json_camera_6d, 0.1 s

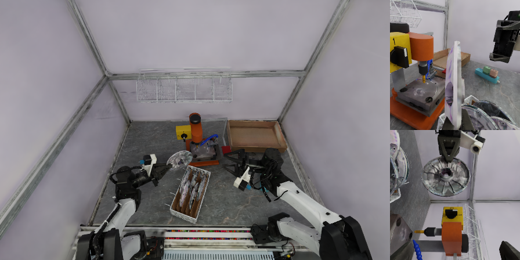R 138 140 706, -98 -12 17, -4 -68 -73, 86. L -120 164 726, 88 -36 30, 47 60 -65, 6. Camera 882, -2 -66 -75
{"right": {"position": [0.138, 0.140, 0.706], "rotation": [-0.202, 0.724, -0.659, -0.042, -0.679, -0.733], "gripper": 0.086}, "left": {"position": [-0.120, 0.164, 0.726], "rotation": [-0.061, -0.714, -0.697, 0.465, 0.598, -0.653], "gripper": 0.006}}

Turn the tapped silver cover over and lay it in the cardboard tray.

{"right": {"position": [0.136, 0.138, 0.696], "rotation": [-0.167, 0.742, -0.649, -0.020, -0.661, -0.750], "gripper": 0.087}, "left": {"position": [-0.087, 0.158, 0.716], "rotation": [0.207, -0.298, -0.932, 0.433, 0.882, -0.186], "gripper": 0.000}}
